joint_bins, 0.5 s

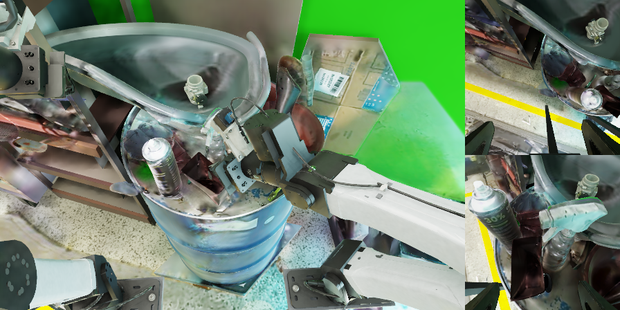R joints 41 58 32 -11 -1 -2, 241 -20 194, 59 53 -61, 68 -73 2, 80. L joints 14 77 99 -83 6 12, 278 279 372, 50 1 -86, 0 -100 -1, 92. Camera -99 -15 715, 55 -3 -83, -6 -100 -1

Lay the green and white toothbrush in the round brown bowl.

129 120 102 149 123 128 222 128 128 128 128 128 128 255
